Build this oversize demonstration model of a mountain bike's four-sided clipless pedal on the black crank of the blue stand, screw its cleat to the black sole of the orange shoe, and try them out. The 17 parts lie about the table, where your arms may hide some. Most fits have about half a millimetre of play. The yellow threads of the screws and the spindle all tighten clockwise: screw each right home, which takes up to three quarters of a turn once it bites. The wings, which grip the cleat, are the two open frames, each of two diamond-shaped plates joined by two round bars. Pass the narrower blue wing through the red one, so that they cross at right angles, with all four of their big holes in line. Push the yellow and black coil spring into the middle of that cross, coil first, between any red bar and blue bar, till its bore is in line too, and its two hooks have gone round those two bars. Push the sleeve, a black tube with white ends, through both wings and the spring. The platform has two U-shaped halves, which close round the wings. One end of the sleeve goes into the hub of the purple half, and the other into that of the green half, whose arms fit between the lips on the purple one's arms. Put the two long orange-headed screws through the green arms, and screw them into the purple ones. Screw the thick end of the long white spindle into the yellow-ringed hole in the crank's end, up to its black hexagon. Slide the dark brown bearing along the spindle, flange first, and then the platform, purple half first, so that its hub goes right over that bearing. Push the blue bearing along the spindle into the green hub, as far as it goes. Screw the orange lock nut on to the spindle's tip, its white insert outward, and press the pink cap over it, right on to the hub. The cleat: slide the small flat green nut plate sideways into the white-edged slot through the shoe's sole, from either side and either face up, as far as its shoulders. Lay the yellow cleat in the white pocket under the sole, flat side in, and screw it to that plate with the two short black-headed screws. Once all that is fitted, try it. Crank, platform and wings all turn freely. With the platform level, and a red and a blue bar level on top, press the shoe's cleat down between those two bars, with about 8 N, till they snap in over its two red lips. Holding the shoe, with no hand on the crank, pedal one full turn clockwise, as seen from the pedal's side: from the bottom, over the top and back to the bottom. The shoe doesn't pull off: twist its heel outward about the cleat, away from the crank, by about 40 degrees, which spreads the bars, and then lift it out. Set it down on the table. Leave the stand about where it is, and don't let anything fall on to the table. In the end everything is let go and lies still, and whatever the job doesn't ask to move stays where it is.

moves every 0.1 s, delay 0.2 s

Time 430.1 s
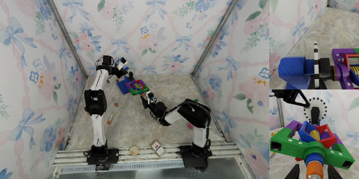C552 R518675377450498586586494550042 L486656419575550543551500414005

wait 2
R500499500500500500495
R500499500500500500495
R500500500500500500493
R500499500500500500493
